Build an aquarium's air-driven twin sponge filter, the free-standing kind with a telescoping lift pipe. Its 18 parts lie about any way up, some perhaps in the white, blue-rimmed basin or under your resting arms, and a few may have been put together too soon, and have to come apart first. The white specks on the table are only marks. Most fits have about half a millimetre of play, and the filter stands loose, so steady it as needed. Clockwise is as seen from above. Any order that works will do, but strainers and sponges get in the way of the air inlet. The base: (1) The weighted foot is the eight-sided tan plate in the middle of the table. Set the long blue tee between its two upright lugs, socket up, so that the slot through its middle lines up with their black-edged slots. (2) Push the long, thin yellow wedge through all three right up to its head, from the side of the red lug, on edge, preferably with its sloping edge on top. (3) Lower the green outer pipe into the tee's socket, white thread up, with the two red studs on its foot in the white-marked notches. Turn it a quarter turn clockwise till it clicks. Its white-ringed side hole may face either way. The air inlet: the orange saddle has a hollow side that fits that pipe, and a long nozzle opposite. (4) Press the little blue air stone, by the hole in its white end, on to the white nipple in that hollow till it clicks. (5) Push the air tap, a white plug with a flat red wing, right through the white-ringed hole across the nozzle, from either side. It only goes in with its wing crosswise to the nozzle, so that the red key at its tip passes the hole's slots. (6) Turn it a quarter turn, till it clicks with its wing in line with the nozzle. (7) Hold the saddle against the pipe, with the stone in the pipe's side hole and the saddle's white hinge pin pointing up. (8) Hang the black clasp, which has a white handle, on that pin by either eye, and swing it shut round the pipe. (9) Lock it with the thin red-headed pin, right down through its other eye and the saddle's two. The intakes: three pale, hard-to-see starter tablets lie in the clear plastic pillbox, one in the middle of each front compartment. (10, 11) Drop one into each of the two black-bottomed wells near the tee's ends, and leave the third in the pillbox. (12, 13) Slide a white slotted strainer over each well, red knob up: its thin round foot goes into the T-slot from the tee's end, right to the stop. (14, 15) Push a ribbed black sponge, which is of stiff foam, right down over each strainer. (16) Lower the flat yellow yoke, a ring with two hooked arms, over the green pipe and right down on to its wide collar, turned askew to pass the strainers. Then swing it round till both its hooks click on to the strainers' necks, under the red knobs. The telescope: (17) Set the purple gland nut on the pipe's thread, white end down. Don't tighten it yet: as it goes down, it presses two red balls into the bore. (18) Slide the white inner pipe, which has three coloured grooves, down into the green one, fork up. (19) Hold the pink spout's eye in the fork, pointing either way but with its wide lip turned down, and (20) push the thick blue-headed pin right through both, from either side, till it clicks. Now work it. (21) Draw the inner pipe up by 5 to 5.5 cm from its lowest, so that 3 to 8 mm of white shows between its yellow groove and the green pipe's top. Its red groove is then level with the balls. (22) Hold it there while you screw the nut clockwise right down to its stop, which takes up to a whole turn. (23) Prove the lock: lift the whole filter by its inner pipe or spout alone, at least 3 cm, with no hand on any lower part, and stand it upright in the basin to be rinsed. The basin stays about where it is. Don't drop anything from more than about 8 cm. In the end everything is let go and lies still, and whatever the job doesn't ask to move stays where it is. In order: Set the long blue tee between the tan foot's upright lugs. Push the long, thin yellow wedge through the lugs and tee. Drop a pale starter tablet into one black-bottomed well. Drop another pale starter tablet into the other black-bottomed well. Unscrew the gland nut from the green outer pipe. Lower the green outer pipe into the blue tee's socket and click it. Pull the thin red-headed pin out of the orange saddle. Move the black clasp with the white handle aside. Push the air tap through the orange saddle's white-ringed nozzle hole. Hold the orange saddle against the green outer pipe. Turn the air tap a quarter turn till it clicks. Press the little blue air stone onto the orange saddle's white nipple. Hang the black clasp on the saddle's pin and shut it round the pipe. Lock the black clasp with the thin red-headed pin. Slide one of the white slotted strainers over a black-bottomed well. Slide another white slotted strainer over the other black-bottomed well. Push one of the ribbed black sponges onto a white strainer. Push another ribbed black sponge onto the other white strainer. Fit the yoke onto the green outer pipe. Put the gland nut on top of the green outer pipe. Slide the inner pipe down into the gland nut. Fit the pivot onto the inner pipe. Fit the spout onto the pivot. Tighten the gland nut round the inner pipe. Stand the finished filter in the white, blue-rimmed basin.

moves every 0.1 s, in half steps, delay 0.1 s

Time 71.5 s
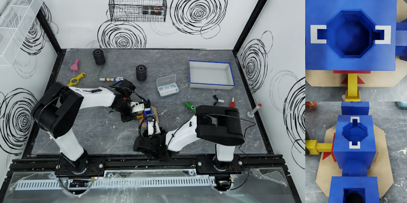C558 R503707345482554582598500522038 L484709359538592509521500402012

R484496494497496506490 L546496509500502492490
R480496493497496506490 L553492513502504486490
R477496493496494507490 L557488514503506484490
R475494491496494507490 L553486513505506483490
R475494491498494509490 L553486513505506483490
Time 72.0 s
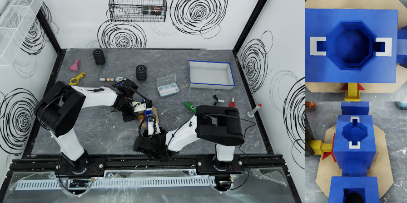C558 R503707345482554582598500522038 L485709359537592508521500402012

R475494491498494509490 L550486513505506483490
R481496494497496506490 L544488510502504486490
R486496498497498506490 L540492509502504489490
R492498500499500504490 L535494509501502490490
R497500503499500501490 L530498508500502492490
R499500504500500500490 L526500507500500492490
L526500507500502492490
L526500507500502492490
L527500508500502492490
L526500507500502492490
L526500507500502492490
L524498506501500493490
L522498506
L520498505
